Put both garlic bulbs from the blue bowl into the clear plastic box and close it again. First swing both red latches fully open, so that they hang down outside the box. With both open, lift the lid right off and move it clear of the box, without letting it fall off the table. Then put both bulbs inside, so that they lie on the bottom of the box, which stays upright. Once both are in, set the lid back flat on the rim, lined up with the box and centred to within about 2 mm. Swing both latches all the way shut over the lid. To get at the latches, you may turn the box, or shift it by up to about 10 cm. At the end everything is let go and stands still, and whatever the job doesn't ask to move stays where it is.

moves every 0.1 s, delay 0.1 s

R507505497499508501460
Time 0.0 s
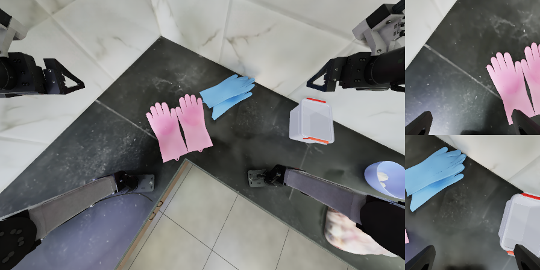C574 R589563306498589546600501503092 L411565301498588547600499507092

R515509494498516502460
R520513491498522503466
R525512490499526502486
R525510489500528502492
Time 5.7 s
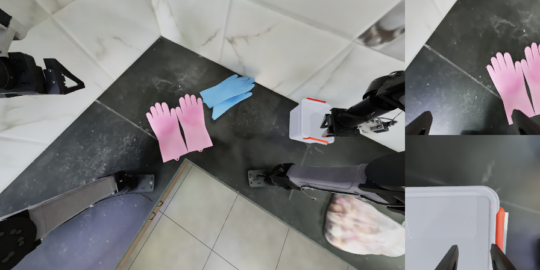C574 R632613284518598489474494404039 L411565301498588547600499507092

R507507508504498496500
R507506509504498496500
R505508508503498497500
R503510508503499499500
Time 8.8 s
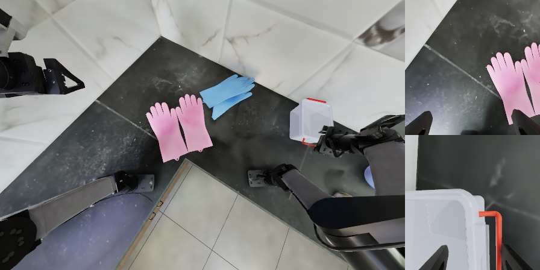C574 R632618278536587534475544414062 L411565301498588547600499507092

R478528493502496509500
R477529492501496509500
R476529491499496509505
R477527490497496509505
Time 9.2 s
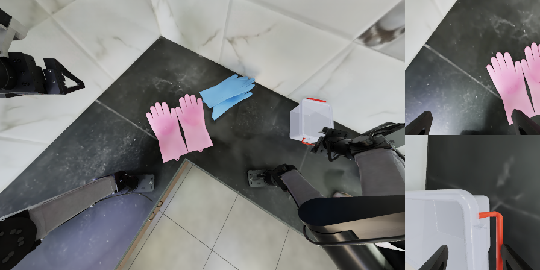C574 R632619278537583542476552418065 L411565301498588547600499507092

R476527489494496510500
R475527488493496511500
R475527487493496511506
R475527487493496511506
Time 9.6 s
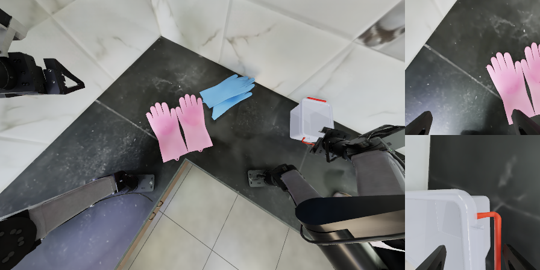C574 R632620278538582543476553419070 L411565301498588547600499507092

R475526488493496511500
R475526489493496511500
R475525489493496511500
R475526489493496510500
R475525489493496510500
R475525489493496510500
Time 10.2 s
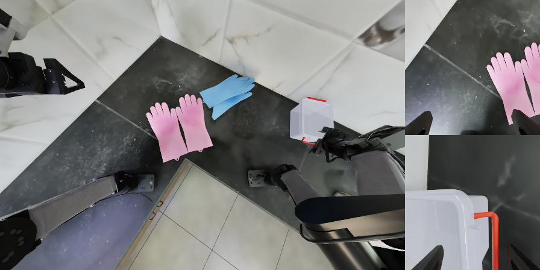C574 R632620278537582543476553419073 L411565301498588547600499507092

R476525488492496511500
R476525488492496511500
R476525488492496511500
R475525489492496511500
R475525489492496511500
R476525488492496511500
R476525488492496511500
R479526487494496510500
R482527487496495510500
R482528489499496510500
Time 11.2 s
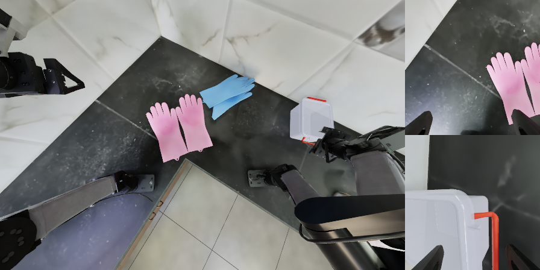C574 R632620278537582545477554419073 L411565301498588547600499507092

R481529490500497509500
R480529490498498508494
R479528490496498508494
R478528489494498509490
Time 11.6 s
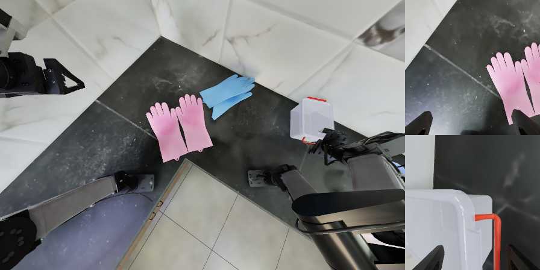C574 R633621279537578551479561423069 L411565301498588547600499507092

R477528487492498510493
R477529487493499510493
R476530488494499510494
R476533490500500509494
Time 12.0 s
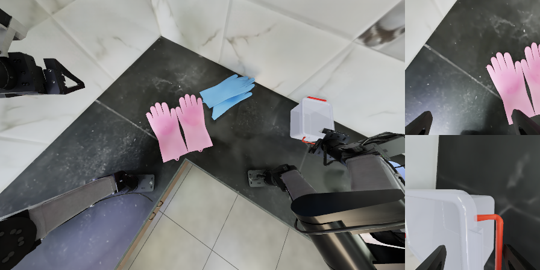C574 R633620280538576552480562424066 L411565301498588547600499507092

R476536492506501509504
R478535494512501508500
R478536496514501508500
R477534495508501510500
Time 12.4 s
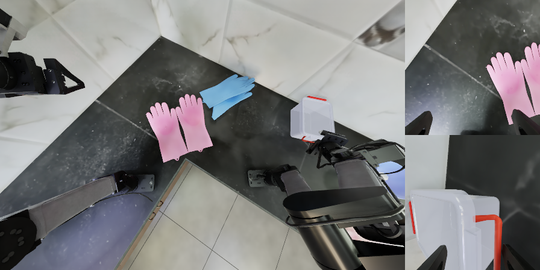C574 R634622280541564565484575436065 L411565301498588547600499507092

R478533496508501510504
R478534497509502510500
R478534496506501511500
R479532497506501512504
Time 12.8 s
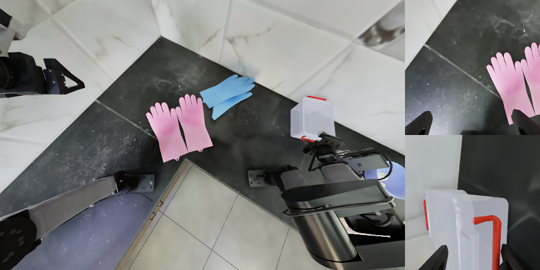C574 R634623281545551573487585448062 L411565301498588547600499507092

R478533497506501513500
R479533497506501513504
R480532497506501513500
R480531496502501513504
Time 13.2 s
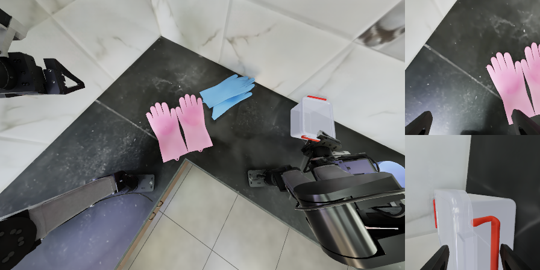C574 R634623283545542579490590458060 L411565301498588547600499507092

R479531495498501514500
R479531493496501514504
R478532493495501515500
R478533493495501515500
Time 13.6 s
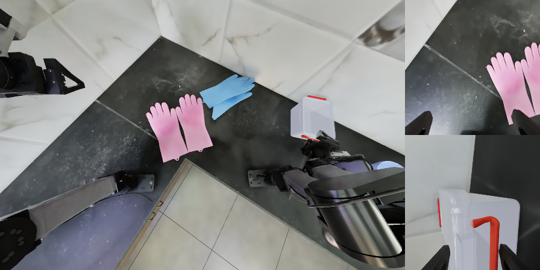C574 R634623283545539580490592461058 L411565301498588547600499507092

R478533493495501515500
R478533493494501515500
R478533493494501515500
R478533493494501516500
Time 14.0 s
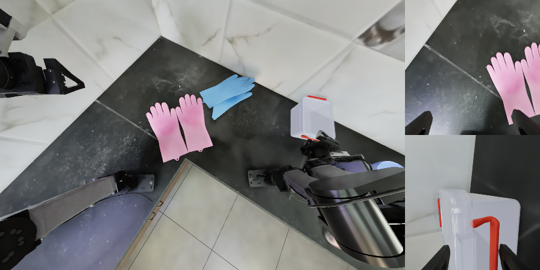C574 R634623283546538580491592462058 L411565301498588547600499507092

R479533492494501516500
R479533492494501515500
R478533493494501515500
R478533493494501515500
R478533493494501515514
R479533492494501516508
R479532493494501515500
R480528494495500514500
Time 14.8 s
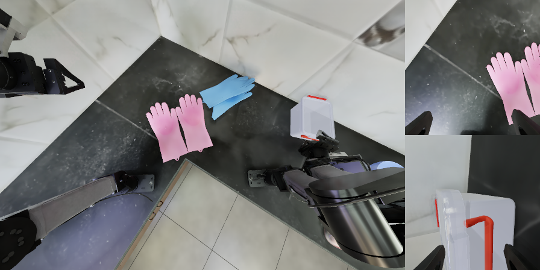C574 R634624282546539580489591461068 L411565301498588547600499507092

R480529494495500514500
R480529494495500514500
R480529494495500514500
R482529492491500515500
R484529490487500516500
R485529487483499517500
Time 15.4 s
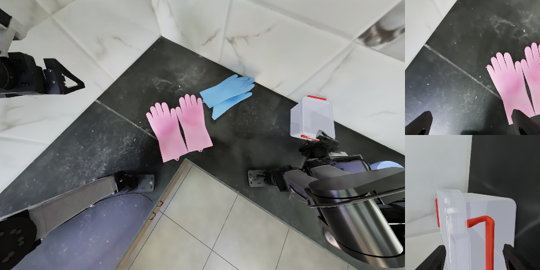C574 R634624283545541580488591460068 L411565301498588547600499507092

R483532484479500517500
R482532482476500517500
R481533483479501515500
R482533483482502514500
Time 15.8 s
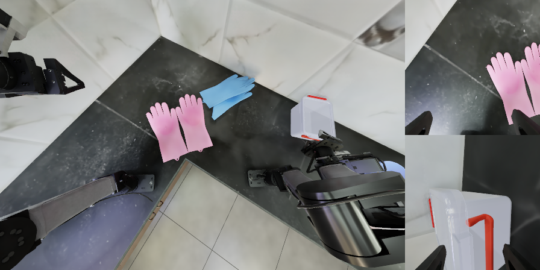C574 R634623282541551576485586451067 L411565301498588547600499507092

R483532484485503512494
R483531485487503511494
R483532485487503511490
R483533484487503512493
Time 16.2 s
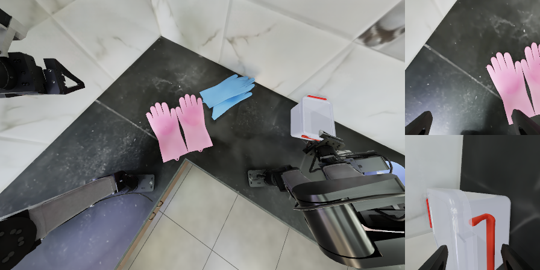C574 R634622282540552575486585449060 L411565301498588547600499507092

R483533484487504512495
R482535484487504512500
R482535484487504513500
R482535483487504513500
R482535483488504513500
R482535483488504513500
R481535484488504513500
R481535485488503513500
R483535487493503511494
R485535490499504510494
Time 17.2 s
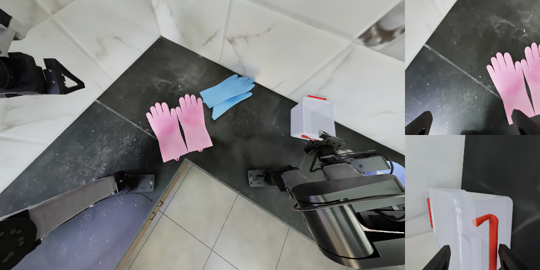C574 R634622282540551576487585449055 L411565301498588547600499507092

R485535491502504510494
R486534492504504510500
R486533493505505511500
R485532494505505511500
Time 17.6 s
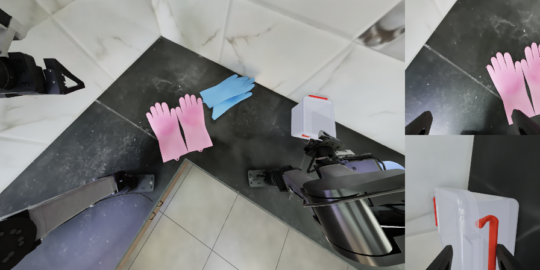C574 R636622283542541581491591459052 L411565301498588547600499507092

R483532494505504512500
R482532494501504513500
R481531494498503515500
R481532493496503516500
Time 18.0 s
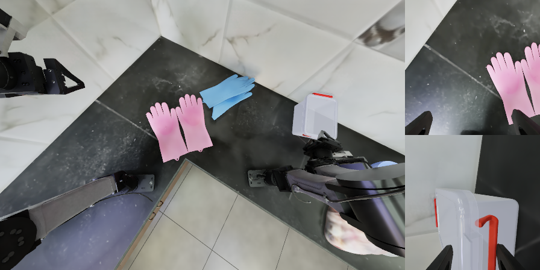C574 R636622283544533583494594466052 L411565301498588547600499507092

R481532493495503516500
R481532493495502516500
R480532493495502516500
R480532493495502516500
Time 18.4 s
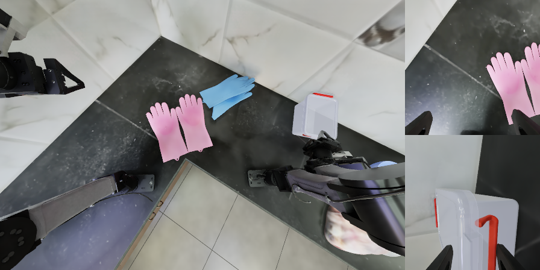C574 R636622283545533583494594467052 L411565301498588547600499507092

R480532493495502516500
R480532493495502516500
R480532493495502516500
R480532493495502516500
R480532493495502516500
R480532493495502516500
R490514496497501508500
R500496500500500500500
R498500499
R497502499
R497504499
R498504499
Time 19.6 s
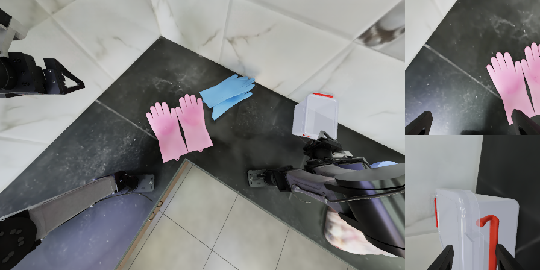C574 R636622283545533583494594467050 L411565301498588547600499507092

R498504499499500502521
R498504499499500502521
R498502500500500501512
R500496501
